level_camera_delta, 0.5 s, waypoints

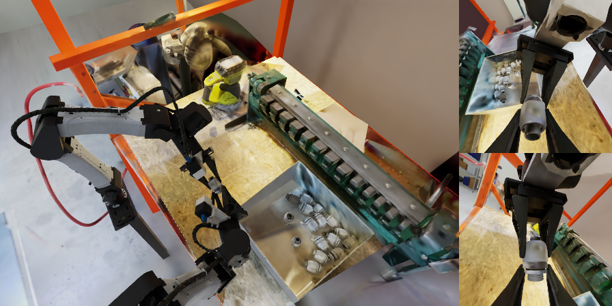R -22 667 316, -26 0 97, 79 -58 21, 31. L -40 653 340, 57 51 -64, -82 37 -43, 32. Camera 875, 1 83 56, 100 -1 0

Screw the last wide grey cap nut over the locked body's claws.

R500504500498501502469 L501499500501501498515
